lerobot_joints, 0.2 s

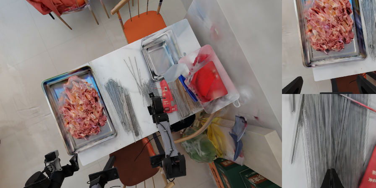R joints -5 108 68 -31 0 -10, 405 -263 38, 32 -1 -95, 6 -100 4, 2. L joints 12 77 99 -85 7 11, 275 271 314, 44 -1 -90, -1 -100 1, 92. Camera 454 -176 1031, 5 -2 -100, -27 -96 0
{"right_j1.pos": -5.4, "right_j2.pos": 108.4, "right_j3.pos": 68.5, "right_j4.pos": -31.0, "right_j5.pos": -0.2, "right_j6.pos": -9.6, "right_grip.pos": 2, "left_j1.pos": 12.1, "left_j2.pos": 77.2, "left_j3.pos": 98.6, "left_j4.pos": -84.8, "left_j5.pos": 6.7, "left_j6.pos": 10.9, "left_grip.pos": 100}

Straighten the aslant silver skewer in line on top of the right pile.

{"right_j1.pos": -5.7, "right_j2.pos": 109.5, "right_j3.pos": 67.7, "right_j4.pos": -28.9, "right_j5.pos": -3.1, "right_j6.pos": -10.6, "right_grip.pos": 0, "left_j1.pos": 12.1, "left_j2.pos": 77.2, "left_j3.pos": 98.6, "left_j4.pos": -84.8, "left_j5.pos": 6.7, "left_j6.pos": 10.9, "left_grip.pos": 100}
